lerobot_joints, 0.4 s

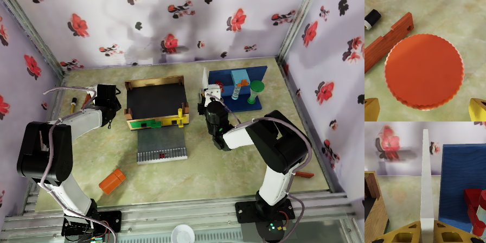R joints 30 103 38 57 27 3, 437 -145 138, 99 4 -14, 4 -100 1, 5. L joints -13 103 60 -5 -30 -29, 452 298 85, 66 38 -64, 50 -87 -1, 73. Camera -117 -19 841, 52 -2 -85, -7 -100 -2
{"right_j1.pos": 29.8, "right_j2.pos": 103.3, "right_j3.pos": 38.3, "right_j4.pos": 56.8, "right_j5.pos": 27.4, "right_j6.pos": 3.3, "right_grip.pos": 5, "left_j1.pos": -12.8, "left_j2.pos": 102.6, "left_j3.pos": 59.8, "left_j4.pos": -4.7, "left_j5.pos": -30.4, "left_j6.pos": -29.1, "left_grip.pos": 78}

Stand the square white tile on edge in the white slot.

{"right_j1.pos": 29.5, "right_j2.pos": 107.1, "right_j3.pos": 37.2, "right_j4.pos": 62.8, "right_j5.pos": 26.7, "right_j6.pos": 2.5, "right_grip.pos": 0, "left_j1.pos": -12.8, "left_j2.pos": 102.6, "left_j3.pos": 59.8, "left_j4.pos": -4.7, "left_j5.pos": -30.4, "left_j6.pos": -29.1, "left_grip.pos": 79}
